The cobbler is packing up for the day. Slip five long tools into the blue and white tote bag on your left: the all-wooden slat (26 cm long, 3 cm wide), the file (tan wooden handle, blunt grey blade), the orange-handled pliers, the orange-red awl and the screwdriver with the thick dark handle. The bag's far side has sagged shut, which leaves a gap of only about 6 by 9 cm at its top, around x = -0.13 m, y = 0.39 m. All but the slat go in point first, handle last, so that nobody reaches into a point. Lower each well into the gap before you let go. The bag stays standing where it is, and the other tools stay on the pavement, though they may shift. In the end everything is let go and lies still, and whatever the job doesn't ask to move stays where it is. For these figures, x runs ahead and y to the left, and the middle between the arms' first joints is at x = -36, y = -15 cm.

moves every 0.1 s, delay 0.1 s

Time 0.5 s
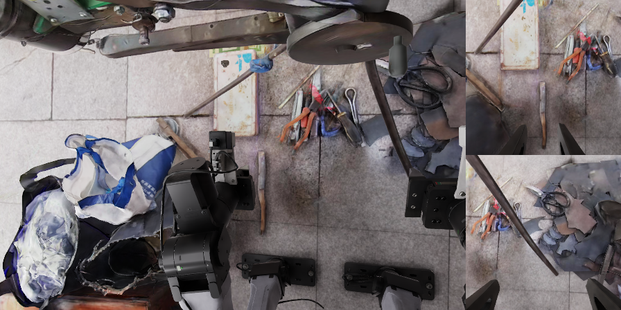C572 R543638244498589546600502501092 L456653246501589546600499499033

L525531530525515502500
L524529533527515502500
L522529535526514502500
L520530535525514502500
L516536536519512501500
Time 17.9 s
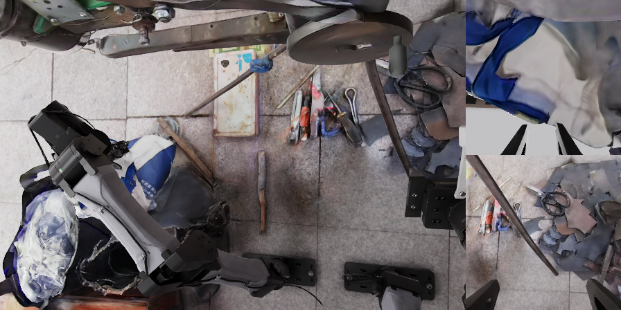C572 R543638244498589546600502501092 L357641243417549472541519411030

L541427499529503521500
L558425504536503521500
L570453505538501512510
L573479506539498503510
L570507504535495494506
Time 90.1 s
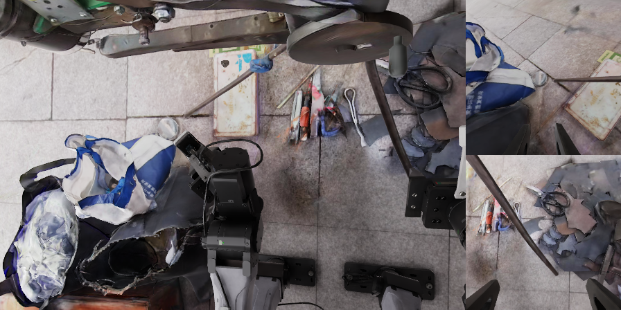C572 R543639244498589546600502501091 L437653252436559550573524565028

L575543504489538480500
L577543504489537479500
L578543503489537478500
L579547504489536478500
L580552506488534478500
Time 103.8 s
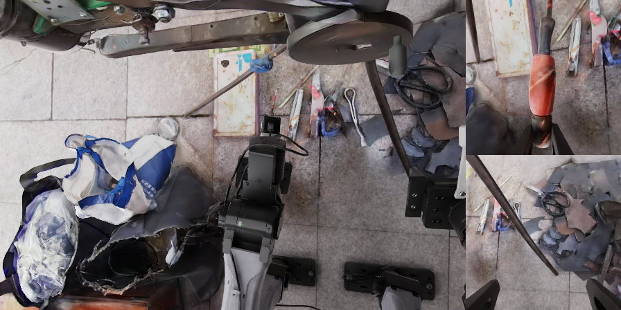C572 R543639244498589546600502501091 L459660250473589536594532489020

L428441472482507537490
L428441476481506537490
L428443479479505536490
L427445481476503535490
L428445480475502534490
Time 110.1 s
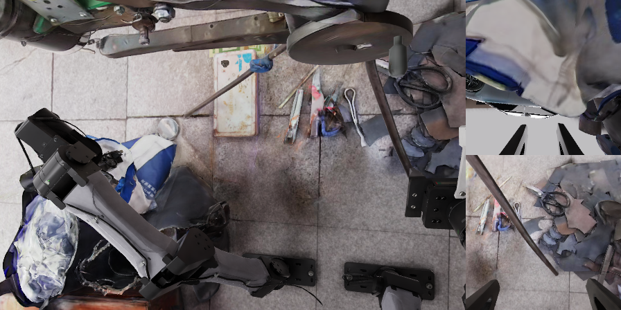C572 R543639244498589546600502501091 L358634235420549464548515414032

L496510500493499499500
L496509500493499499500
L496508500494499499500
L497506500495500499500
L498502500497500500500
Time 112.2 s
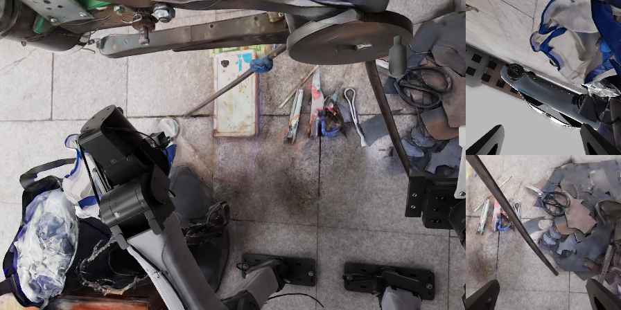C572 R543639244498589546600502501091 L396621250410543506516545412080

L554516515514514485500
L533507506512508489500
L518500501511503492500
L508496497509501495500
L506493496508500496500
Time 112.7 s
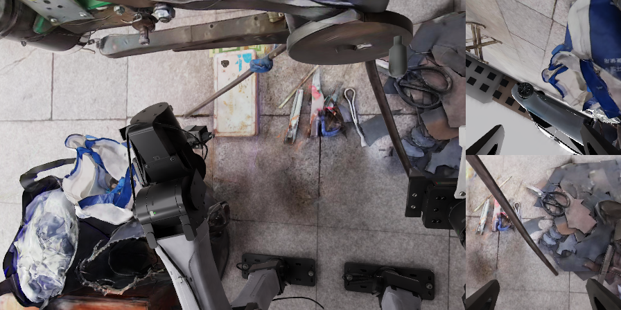C572 R543639244498589546600502501091 L411628256418552521509549413080

L505493495508501496500
L505492496508501496500
L505491496508501496500
L505491495508501497500
L504491495508501497500
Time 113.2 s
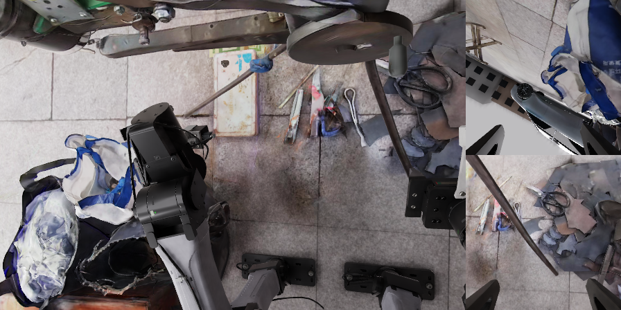C572 R543639244498589546600502501091 L411629256418553522509549413080

L504491495508500497500
L504490496508500497500
L504490496508500497500
L504490496508501497500
L504490496507501497500
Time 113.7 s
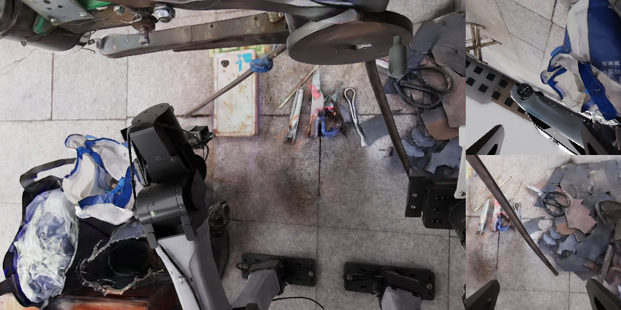C572 R543639244498589546600502501091 L411629256418553521509549413080

L504490496507501497500
L504490496507501497500
L504490496507501497500
L504490496507501497500
L504490496507500498500
L503491497506500499500
L501494499504500499500
L500496501
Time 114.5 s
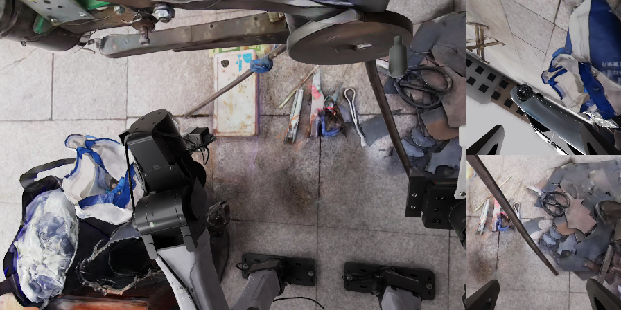C572 R543639244498589546600502501091 L412627254419554525509553416080

L500497501
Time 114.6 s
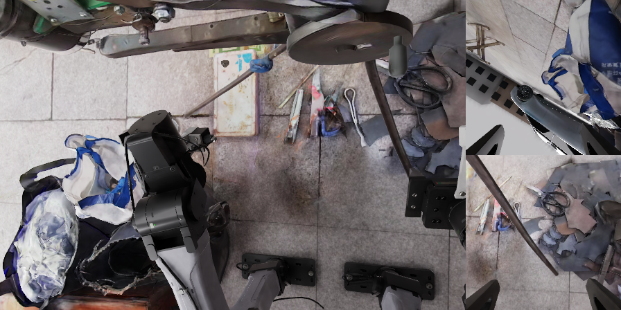C572 R543639244498589546600502501091 L412627255420554525509553416080

done
